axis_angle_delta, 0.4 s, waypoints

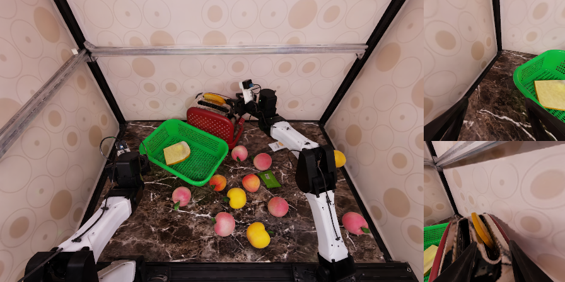R 659 -41 244, 75 65 -12, 65 -76 -2, 52. L 360 389 177, 77 48 -42, 47 -87 -13, 91. Camera -54 62 800, 64 0 -77, 0 -100 0

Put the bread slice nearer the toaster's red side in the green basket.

right position: 2.2 4.6 -1.5; rotation: 0.00 -0.62 0.78 0.2; gripper: 5.2
left position: 0.0 0.0 0.0
